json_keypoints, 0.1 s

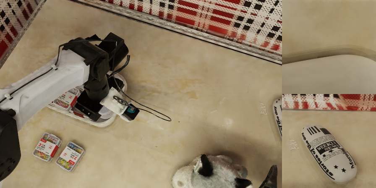R 378 -303 110, 98 -4 -22, -3 -100 5, 90. L 412 200 44, -3 -2 -100, -98 21 2, 75. Camera 169 -13 787, 38 16 -91, 36 -93 -1
{"right": {"points": [261.0, -298.3, 136.0, 379.7, -247.8, 107.5, 376.4, -358.0, 112.5]}, "left": {"points": [414.7, 203.2, 164.0, 365.3, 210.5, 45.0, 457.9, 190.2, 43.1]}}

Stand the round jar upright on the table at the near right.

{"right": {"points": [261.1, -298.3, 136.1, 379.7, -247.8, 107.6, 376.5, -358.0, 112.6]}, "left": {"points": [414.6, 203.7, 157.5, 385.9, 203.0, 37.8, 439.2, 192.2, 37.5]}}
